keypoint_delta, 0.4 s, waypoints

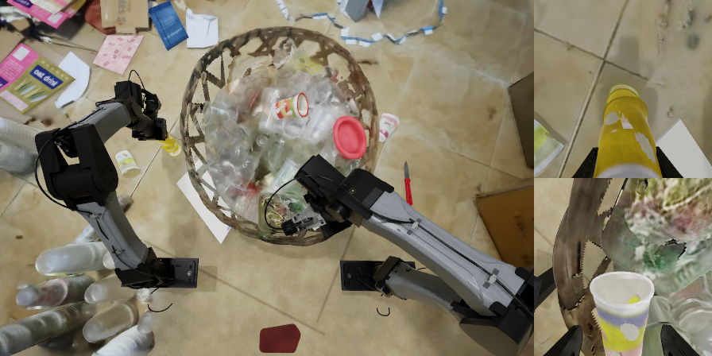R 132 651 74, -4 100 -3, -42 1 91, 63. L -381 820 371, 1 99 17, 100 -1 -2, 42. Camera 964, -1 97 25, 100 1 0

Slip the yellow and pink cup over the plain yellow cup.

R500499500498501505502500497 L500501501495499500504499500
